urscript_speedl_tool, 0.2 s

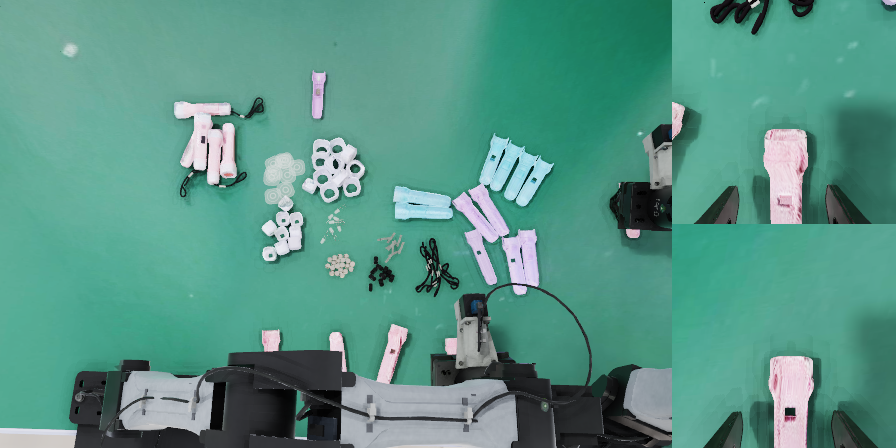R 454 797 280, 1 93 38, 100 0 -3, 56. L 166 790 38, -3 94 34, 100 3 3, 55. Camera 819, -1 95 30, 100 1 0

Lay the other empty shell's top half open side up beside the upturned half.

speedl(in_tool([0.000, 0.000, 0.000, 0.00, 0.00, 0.00]), a=5) # right
rq_move(103) # right
speedl(in_tool([0.001, 0.001, -0.001, 0.04, -0.01, 0.04]), a=5) # left
rq_move(102) # left
